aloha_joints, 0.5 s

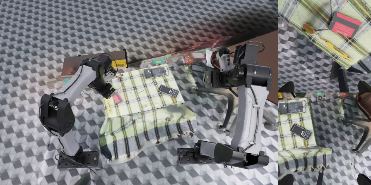R joints -12 75 99 -84 -7 -12, 274 -346 327, 50 2 -87, 3 -100 -1, 92. L joints -23 107 93 -75 -3 14, 330 184 135, 3 6 -100, -60 -80 -7, 92. Camera -103 -17 950, 46 0 -89, -3 -100 -2
[-0.398, 1.871, 1.617, -1.300, -0.052, 0.241, 1.00, -0.215, 1.313, 1.720, -1.462, -0.116, -0.217, 1.00]

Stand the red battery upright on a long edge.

[-0.499, 2.122, 1.789, -1.318, -0.078, 0.289, 1.00, -0.215, 1.313, 1.720, -1.462, -0.116, -0.217, 1.00]
